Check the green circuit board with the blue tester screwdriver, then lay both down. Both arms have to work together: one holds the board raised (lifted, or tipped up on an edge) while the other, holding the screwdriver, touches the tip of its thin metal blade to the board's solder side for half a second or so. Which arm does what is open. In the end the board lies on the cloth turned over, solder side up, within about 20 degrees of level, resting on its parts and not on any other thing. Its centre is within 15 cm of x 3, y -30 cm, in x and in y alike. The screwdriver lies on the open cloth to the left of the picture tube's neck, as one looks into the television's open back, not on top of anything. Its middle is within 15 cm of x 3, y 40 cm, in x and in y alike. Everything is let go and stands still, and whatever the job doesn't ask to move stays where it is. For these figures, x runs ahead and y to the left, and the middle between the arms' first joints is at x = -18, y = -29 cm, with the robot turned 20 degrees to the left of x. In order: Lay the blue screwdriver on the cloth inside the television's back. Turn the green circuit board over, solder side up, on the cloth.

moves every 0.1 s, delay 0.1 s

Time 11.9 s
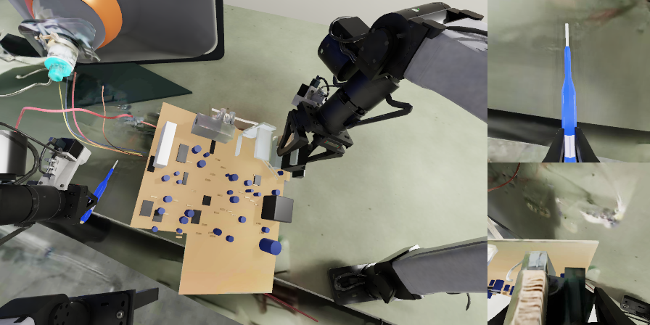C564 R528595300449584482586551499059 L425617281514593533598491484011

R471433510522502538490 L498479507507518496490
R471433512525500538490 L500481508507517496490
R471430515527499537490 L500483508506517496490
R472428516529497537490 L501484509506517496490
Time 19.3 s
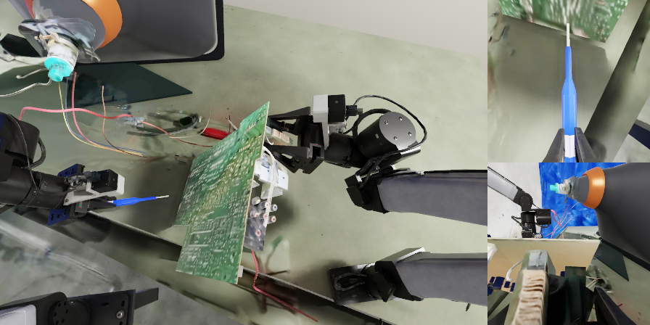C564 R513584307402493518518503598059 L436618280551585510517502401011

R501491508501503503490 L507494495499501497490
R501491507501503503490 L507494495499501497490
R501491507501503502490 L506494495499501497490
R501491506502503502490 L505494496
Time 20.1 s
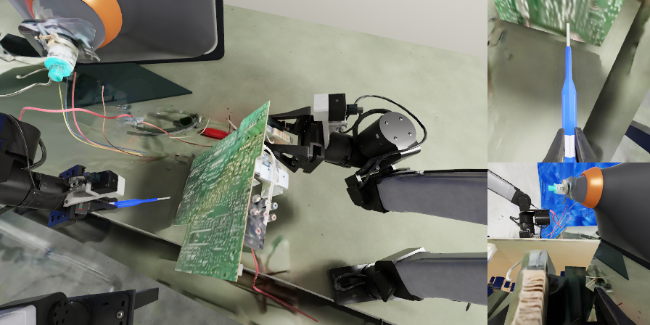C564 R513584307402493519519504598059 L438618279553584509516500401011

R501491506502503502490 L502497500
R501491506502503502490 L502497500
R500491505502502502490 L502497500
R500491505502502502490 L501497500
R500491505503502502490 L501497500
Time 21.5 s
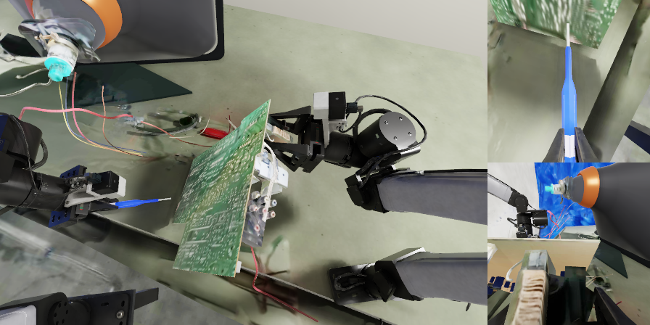C564 R513584308402493520520506598059 L440617278554584507513500401011

R500491503504501502490 L518506503500497499490
R500491503504501502490 L516506506501495500490
R500491503504501502490 L512504509502495500490
R500491503504501502490 L509503510503495500490
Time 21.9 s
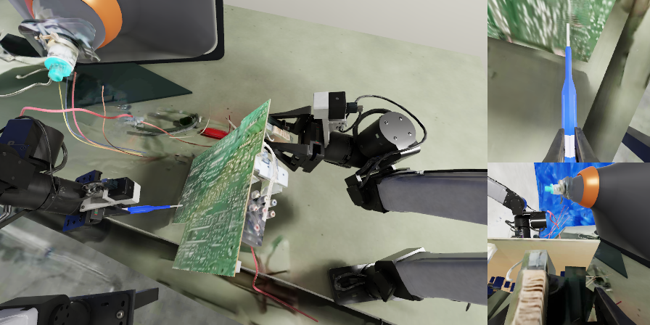C564 R513583308402493520520505598059 L445619277554584505512498401011

R500492503503501501490 L508503509502496500490
R500493503503501501490 L508504508502496500490
R499494503 L508504507502497500490
R499495502 L508504506502497500490
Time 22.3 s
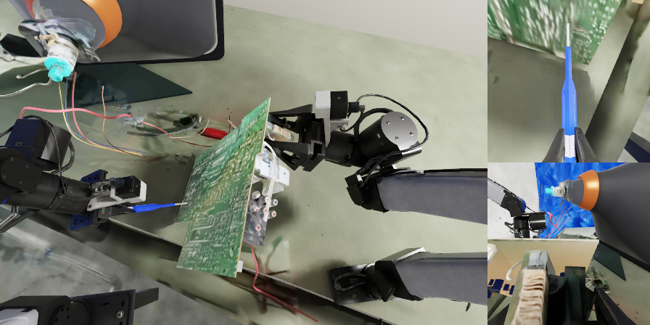C564 R513582308402492520520503598059 L448619277554584507514499401011

R499496502 L507504506
R500497502 L507504506
R499498502 L505504506
R499499502 L504503506
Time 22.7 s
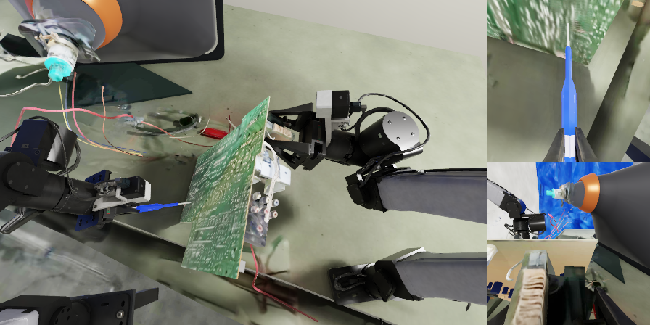C564 R513581308402491520520502598059 L449620278553584507515499401011

R499500502 L503503505
R499500502 L503503505
R499500502 L502503505
R499500502 L502503505
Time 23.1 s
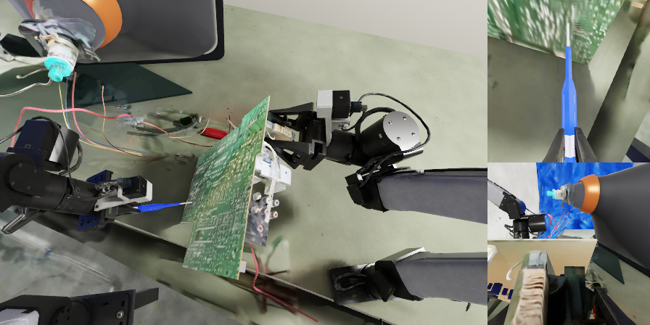C564 R513581308403490520520501598059 L449620278553584507515499401011

R499500502 L502502505
R499500502 L502502505
R500500503 L502502505
R500501503 L502502505
R500501502 L502503505
L501502505
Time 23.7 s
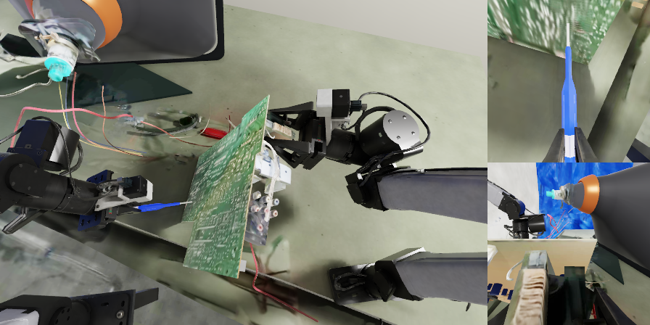C564 R513581309403490520520501598059 L450620278554584508516499401011

R500502501 L501502504
R501502501 L501502504
R501502501 L500502503
R501502501 L500502503
R501502501 L500502503
L500502503
L500502503
L500502503
L500502503
L500502502
L500502502
L500502502
L500501502
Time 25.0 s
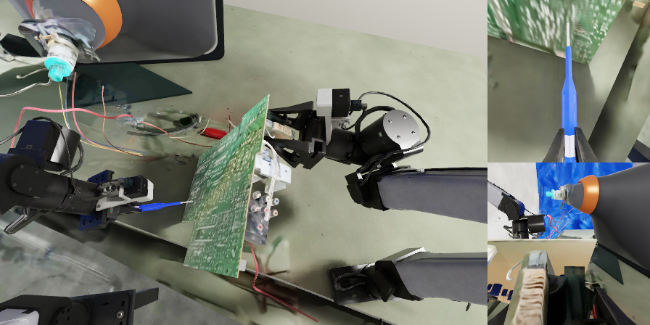C564 R513581309403490520520501598059 L450620278554584508516500401011

L500501502
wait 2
L494499501
L487497501
R501502499 L475492504500497500490
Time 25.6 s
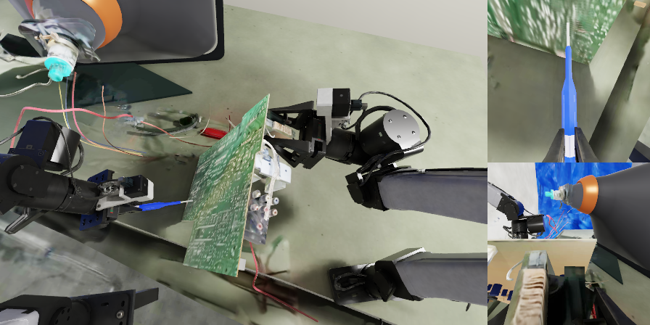C564 R513581310403491522522503597059 L448620279553584510517501402011

R501502498 L465487506500495501490
R507507494501497496490 L463481511500489501490
R513511491502497494490 L466478514501485502490
R521521488501496491490 L467478515500481502490
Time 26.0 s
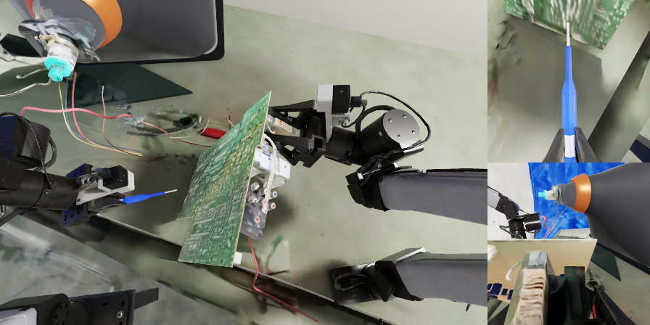C564 R516582312404493527527507596059 L438617283551584519530503405011

R525529484502494489490 L466477515499477503490
R524536480502491487490 L463475517499474503490
R522540477502490486490 L462475518499472504490
R520543476501489486490 L460476517499471503490
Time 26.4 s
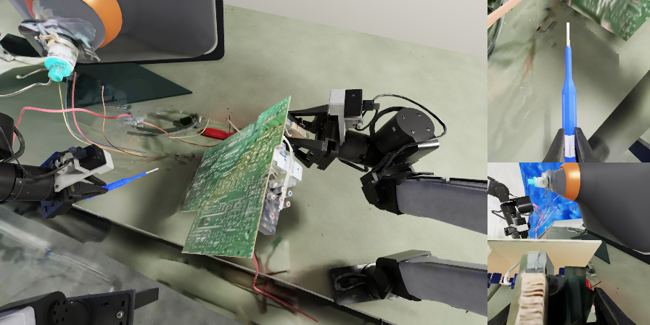C564 R525589312405504530530505595059 L429611289544584530552503415011

R520546475500489487490 L459477517498470503490
R518548475499489488490 L457478518499469503490
R516546474498488490490 L456478519499469503490
R513542474499487491490 L454481520499469502490
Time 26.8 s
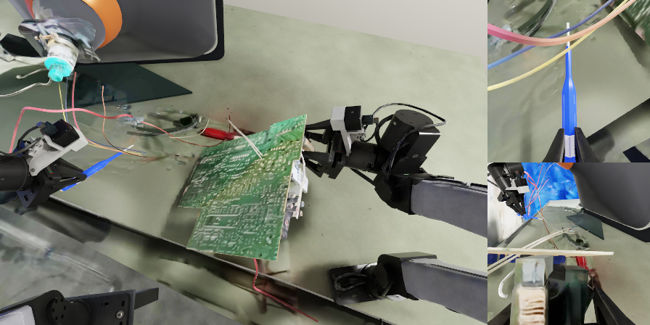C564 R532603311408520532533502594058 L419607293534585540574502433011

R511538475499486493490 L452483522499469502490
R508537476499486494490 L450487523498469502490
R507539474497487495490 L449489524499469502490
R503535473497487496490 L447491525499469503490
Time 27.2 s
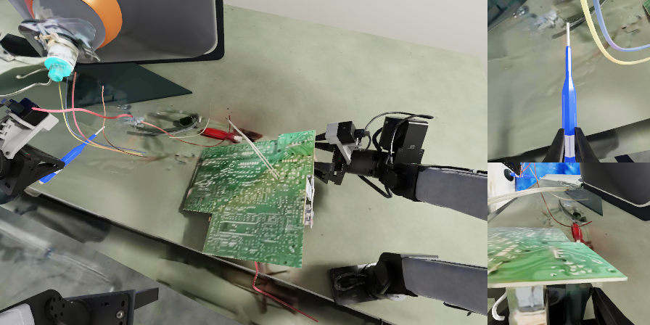C564 R538614312411532532532495595057 L409605298525586544588498453011

R500530475498487497490 L445492526500468503490
R497519478499488500490 L444495527500468503490
R496513480500490502490 L442497526501468503490
R495508480498491504490 L441500527501467504490
